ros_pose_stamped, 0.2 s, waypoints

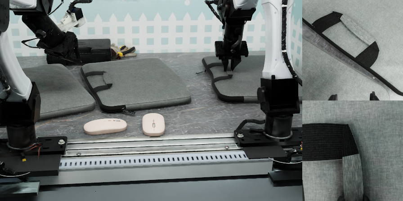R 425 -291 45, 41 -6 -91, -11 -99 2, 14. L 266 207 142, 50 -41 -76, -64 -77 0, 33. Camera -865 74 502, 91 -7 -40, -8 -100 0
right_pose: {position: {x: 0.4246, y: -0.2911, z: 0.0449}, orientation: {x: 0.976, y: -0.051, z: 0.211, w: 0.020}}
right_gripper: {position: 0.0144}
left_pose: {position: {x: 0.2663, y: 0.2069, z: 0.1417}, orientation: {x: 0.882, y: -0.319, z: 0.326, w: 0.116}}
left_gripper: {position: 0.0332}

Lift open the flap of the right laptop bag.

right_pose: {position: {x: 0.4188, y: -0.2898, z: 0.0479}, orientation: {x: 0.977, y: -0.050, z: 0.206, w: 0.001}}
right_gripper: {position: 0.0000}
left_pose: {position: {x: 0.2663, y: 0.2069, z: 0.1417}, orientation: {x: 0.882, y: -0.320, z: 0.326, w: 0.116}}
left_gripper: {position: 0.0340}
